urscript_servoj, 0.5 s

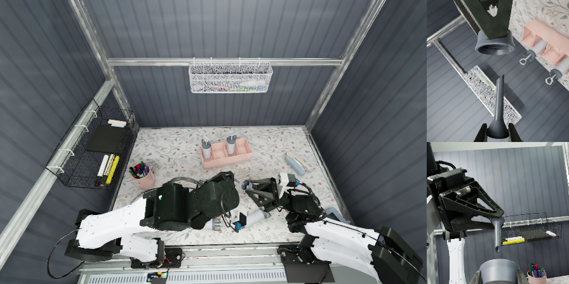R joints 44 57 16 76 -33 26, 142 -49 354, 13 86 49, 99 -10 -9, 31. L joints -84 75 99 -65 -45 93, 146 25 412, 76 -47 -45, -3 67 -75, 19. Camera -127 74 900, 64 -1 -77, -2 -100 0
servoj([0.7661, 1.0031, 0.2824, 1.3324, -0.5718, 0.4622]) # right
rq_move(170) # right
servoj([-1.4597, 1.3050, 1.7254, -1.1274, -0.7846, 1.6191]) # left
rq_move(204) # left

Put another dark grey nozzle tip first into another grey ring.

servoj([0.7644, 1.0026, 0.2886, 1.3268, -0.5753, 0.4609]) # right
rq_move(202) # right
servoj([-1.4694, 1.3276, 1.7045, -1.0851, -0.7920, 1.6094]) # left
rq_move(237) # left
